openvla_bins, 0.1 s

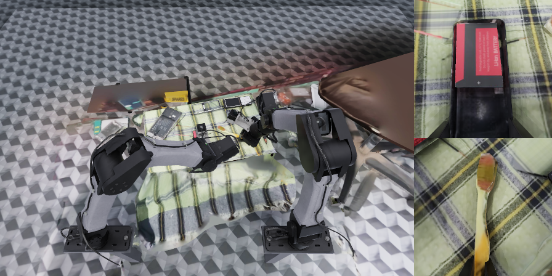R 133 -2 980, -45 26 86, 47 -75 47, 11. L -13 57 947, -9 -9 99, 99 -15 8, 53. Camera 846, -2 -53 -85

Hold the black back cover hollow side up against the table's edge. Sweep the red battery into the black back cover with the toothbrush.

128 128 128 128 128 128 0 128 128 128 128 128 128 104
